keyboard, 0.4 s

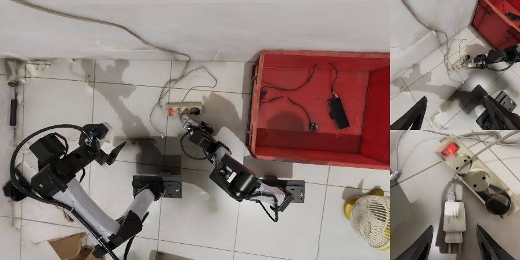R -138 1155 -87, -51 77 39, 60 0 80, 62. L -361 745 -81, 41 79 45, 75 -1 -67, 87. Camera 1201, -12 99 -8, 99 12 0

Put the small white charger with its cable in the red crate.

R> a2 f16 w1 x1
